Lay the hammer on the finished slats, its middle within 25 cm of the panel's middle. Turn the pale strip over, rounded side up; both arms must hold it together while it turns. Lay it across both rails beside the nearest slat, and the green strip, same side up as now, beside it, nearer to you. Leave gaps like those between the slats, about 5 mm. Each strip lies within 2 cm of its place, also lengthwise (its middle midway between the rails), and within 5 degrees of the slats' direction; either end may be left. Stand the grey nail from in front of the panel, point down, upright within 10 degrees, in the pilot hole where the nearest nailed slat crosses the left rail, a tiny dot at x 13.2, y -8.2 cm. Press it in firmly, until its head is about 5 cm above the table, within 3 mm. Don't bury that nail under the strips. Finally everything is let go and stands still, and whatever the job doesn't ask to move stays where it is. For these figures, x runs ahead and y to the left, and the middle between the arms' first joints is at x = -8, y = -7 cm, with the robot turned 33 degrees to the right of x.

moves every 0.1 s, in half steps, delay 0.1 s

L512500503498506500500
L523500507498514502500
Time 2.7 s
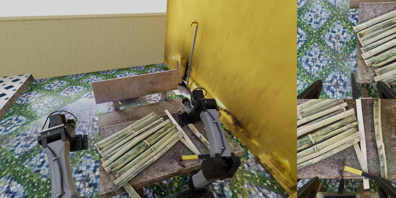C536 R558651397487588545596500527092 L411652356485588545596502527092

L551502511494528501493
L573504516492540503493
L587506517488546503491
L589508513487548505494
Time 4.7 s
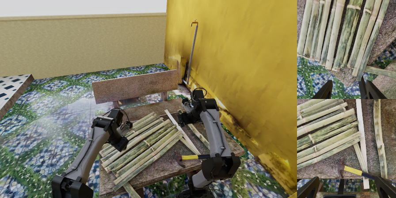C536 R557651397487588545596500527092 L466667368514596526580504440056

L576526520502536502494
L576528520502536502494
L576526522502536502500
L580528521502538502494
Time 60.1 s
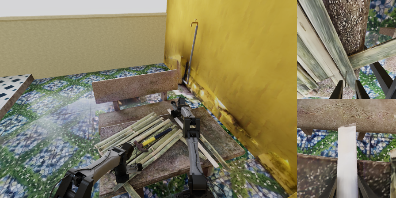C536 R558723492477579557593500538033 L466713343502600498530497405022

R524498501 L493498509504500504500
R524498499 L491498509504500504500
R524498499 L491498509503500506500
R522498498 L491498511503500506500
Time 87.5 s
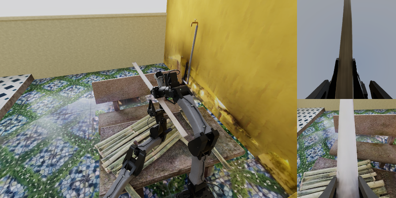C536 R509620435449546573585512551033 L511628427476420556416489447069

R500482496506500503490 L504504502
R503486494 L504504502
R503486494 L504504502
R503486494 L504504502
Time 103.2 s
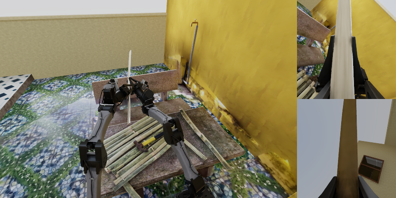C536 R468614465436444553455583532033 L474621449557498582543416468052

R566524539501516434490 L570510540507508438490
R569522531503516434490 L573512534509510439490
R570520521507516434490 L574510526510508439490
R571518516509516435490 L575508518512508439490
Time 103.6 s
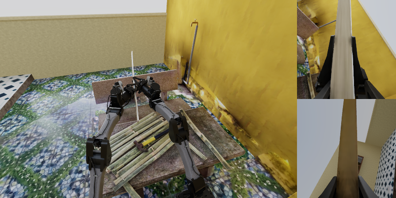C536 R475617470425464555480592533033 L482622454556482581517407467052

R570516505513516435490 L573508510516508441490
R569510497515514435490 L572506502518508440490
R564506487519514436490 L569502493522506440490
R561502478523512436490 L564498485524504440490
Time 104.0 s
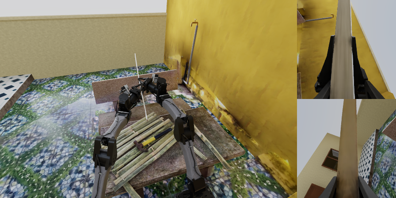C536 R485620472420485558507594534033 L492623456553466578490406466052

R556500468525510436490 L561498474526502440490
R556500464525510436490 L556498468526500440490
R547500455527508434490 L548498461527500438490
R543502450527508434490 L545500456527498438490
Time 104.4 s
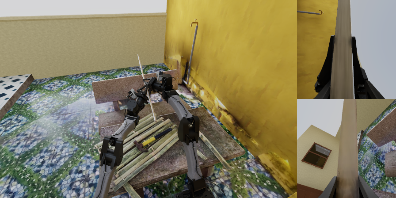C536 R495621470421502561532586538033 L501623453544449574465414462052

R536508445527506434490 L539504452527498438490
R530512441525506434490 L536506447525498438490
R525514438523506434490 L530508443523498438490
R521518434521506434490 L526510440521498438490
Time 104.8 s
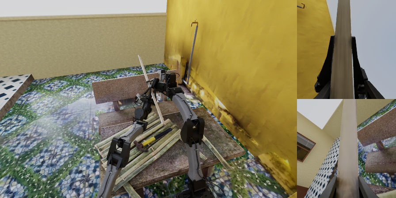C536 R501622464425517564554571545033 L508623447530432567443431455052

R515524431519504434490 L521514438519498438490
R509532431517504433490 L515518437517496437490
R503542432515504433490 L509526439512496439490
R500550440511504437490 L506532444508498443490
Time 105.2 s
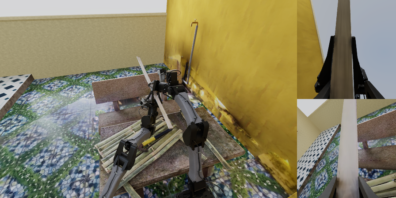C536 R505621455433530568572548550033 L511623438510420559427454450052

R497548455505504450490 L504530462503498456490
R496550465501502456490 L503530470500498462490
R497550470500502462490 L505530476499498468490
R497548472500502464490 L504528478499498470490
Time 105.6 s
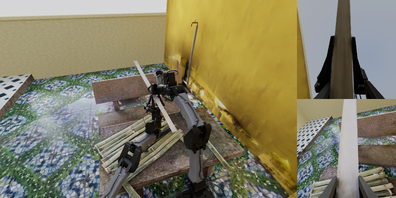C536 R504624448441540570581529552033 L510625431492417555418473449052

R499538476499502470490 L506522481499498476490
R498536478499502474490 L506518483498498480490
R498536480497502476490 L506518485498498482490
R498534482496502477490 L507516487498498484490
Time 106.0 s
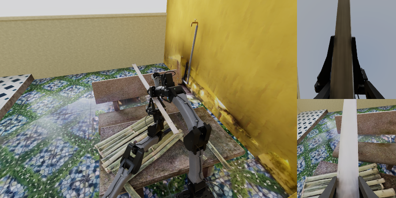C536 R504627445446546571583519552033 L510627428483418554416483448052

R499530486496502481490 L509514491497498488514
R501526490497502486490 L511512495497498492512
R503522492497502490490 L510508497496498496510
R503524490495500493490 L504514504
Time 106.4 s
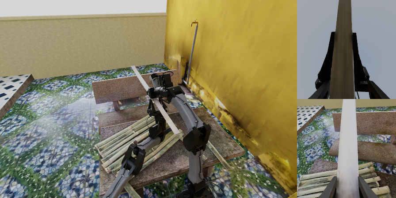C536 R503628444449548572585513551033 L511627426478419554415488449063

R503522490492500495490 L501516506
R503522490492500495490 L501516506
R505516490492500495490 L501516506
R505512488492500495490 L501516506
R505512488492500495490 L501516506
R505510490494500495490 L499516508
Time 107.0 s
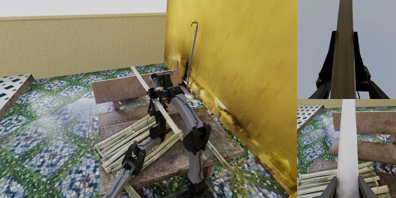C536 R503628444450549571585512551033 L511627426478419555415488449063

R503510494 L497516510
R503510494 L495518510
R503512494494500495490 L495518510
R503512494494500495490 L495518510
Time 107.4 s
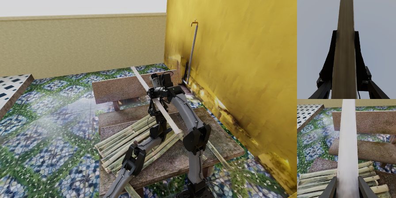C536 R504628444450549571585512551033 L512626425478419555415488449063

R503512494494500495490 L495518510
R500512496 L497520510
R500512496 L495518510
R500512496 L497520510
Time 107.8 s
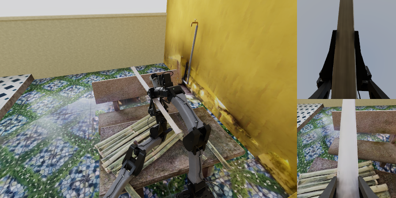C536 R504627443450549571585512551033 L512626425478419554415489449063

R502516498 L499524512
R502516498 L499524512
R502516498 L499524512
R502518498494500497490 L499524512
R502518498494500497490 L499526512
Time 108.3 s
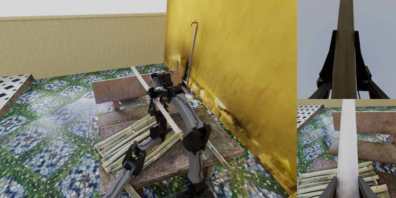C536 R504627443450549572585512551033 L512625425478419554415489449063

R502518498 L499524512
R502518498 L499524512
R502518498 L499524512
R500516498 L500528516
R500512498 L500534518
R500510500 L502538522
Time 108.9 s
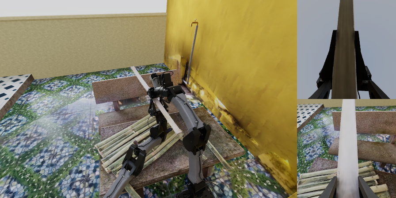C536 R504627443450549571585512551033 L512626425478418553415490449063

R502506500 L501540526494498501500
R500500500 L501538526492498501500
R500496500 L501536526492498503500
R500492500 L500528522490498503500
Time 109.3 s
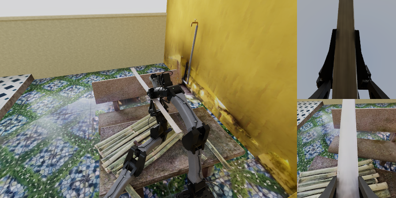C536 R503628443451552570585512551033 L512626425477418552415492448063

R500492498 L498524518490498503500
R502494500 L499520514490498503500
R500490500 L495512510492498503500
R500488502 L486488497
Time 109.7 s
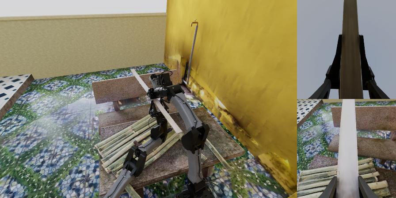C536 R504629443451553569585512551033 L513630427479419555415487449063

R500486504 L482468484
R500486504506500503490 L478458480505498492500
R500486504506500503490 L478460480505498492500
R500484504506500503490 L482472484505498492500
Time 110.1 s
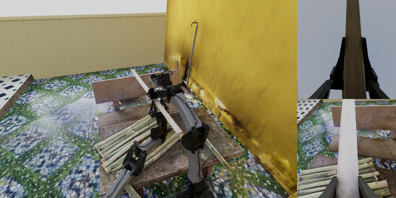C536 R504629443451554569585512551033 L514630427480420557415484449063

R500484504506500503490 L483484490503498494500
R500484504506500503490 L485486490
R500484504506500503490 L485486490
R500482504508500505490 L485486492
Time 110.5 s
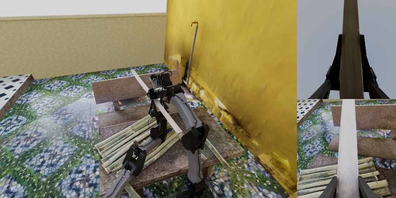C536 R504630443451554569585512551033 L513629427480420557415485449063

R500482504506500505490 L485486492
R500482504506500503490 L487486493
R500482504506500503490 L485486492
R500484502506500503490 L485486492
R500488502 L487486491
R500490502 L485486492
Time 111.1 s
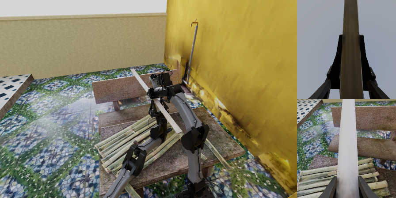C536 R504629443451553569585512551033 L513629427480420557415485449063

R500490502 L485486492
R500490502 L487486491
R500490502 L487486491
R500490502 L487486493
R500490502 L485486492
R500490502 L485486492
R500490502 L487486493
R500490502 L487486493
R500490502 L487486491501498494460
R500490502 L485486492501498494460
R500490502 L485486492501498494460
R502490502 L487486493500498496468
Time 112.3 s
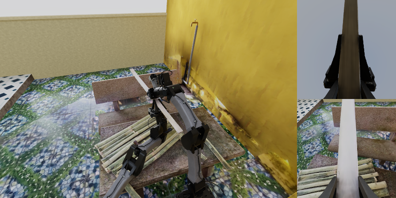C536 R503629443451553569585510552033 L513629426479420556415487449033

R502490502501502506490 L489486493500498498469
R502490502501502506490 L489486493500496498469
R502490502501502506490 L489486493
R502490502501502506490 L489486493
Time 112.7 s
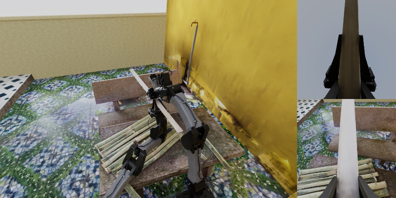C536 R503629443451553569585510552033 L513629426479420556415487449032

R502490502501502506490 L489486493
R502490502501502506490 L489486493
R500490502501502506490 L489486493
R500490502 L487486493
R500492502 L489486493
R500490502 L489486493
R498490502 L490486495
R498490500 L490486495
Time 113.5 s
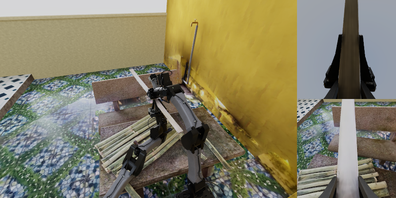C536 R503629443451553569585510552033 L512629427479420556415487449032

R500490500 L490486495
R500490502 L489486493
R500490502 L489486493
R500490500 L491486493
R500490500 L490486495
R500490500 L490486495
R500488500 L491486493
R501484506503502510490 L492482499502498504490
R503480512502502516490 L493480505501498510490
R503472524501502528490 L496474518500498522490
R506460535500502540490 L499466526499498532490
R505454545497502550490 L498462538497496544490
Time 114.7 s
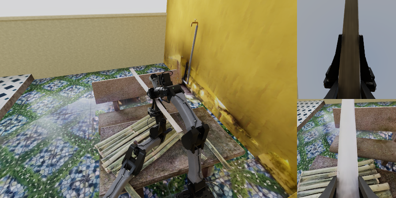C536 R503629444448551569584515552033 L513629428483419557416482449032

R498458554494500556490 L493464546495496550490
R490464561492498559490 L486470555491492551490
R483470565488498559490 L480476558488490553490
R477472564488496559490 L474476558488490553490
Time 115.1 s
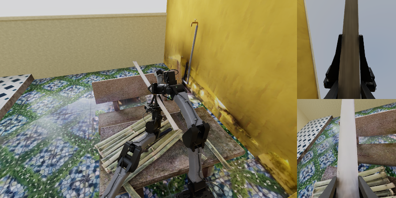C536 R505624451438538568578536551033 L513626435504419559422461451032

R472472559486496559490 L472474555486488553490
R468472555486494559490 L468474551486488553490
R468474553484494559490 L467476547486488553490
R463478548484492559490 L461480544486488555490
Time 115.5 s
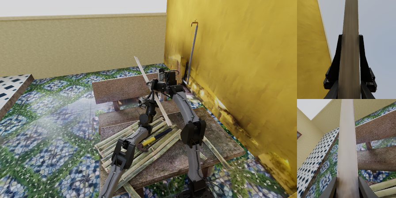C536 R501621461429524566564559549033 L510625444523427565437439453032

R461482546482492556490 L458482540488488553490
R455486542482492556490 L454486535488488553490
R454490539482492556490 L452488531488488553490
R452490533484492557490 L445490524488488553490
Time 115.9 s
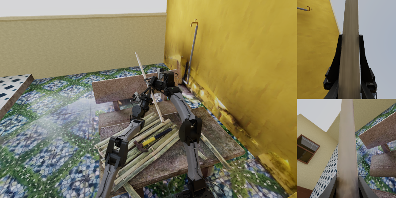C536 R496618467423507563544578545033 L504623451539441570457421457032

R447492529484492557490 L442492520490488553490
R443496524486490557490 L438496516492488553490
R441498522486490555490 L436498511492488553490
R440500516486492555490 L435498505492490553490
